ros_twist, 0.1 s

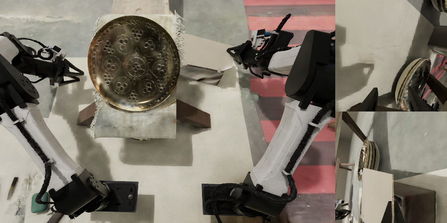R 554 -240 123, 67 58 -46, -8 -57 -82, 3. L 429 378 110, 22 -66 -72, 22 -68 70, 42. Camera 58 1 699, 36 2 -93, 2 -100 -1

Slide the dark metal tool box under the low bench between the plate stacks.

right_twist: {linear: {x: -0.016, y: 0.046, z: 0.001}, angular: {x: -0.03, y: -0.01, z: -0.09}}
right_gripper: {position: 0.000}
left_twist: {linear: {x: 0.000, y: 0.000, z: 0.000}, angular: {x: 0.00, y: 0.00, z: 0.00}}
left_gripper: {position: 0.042}
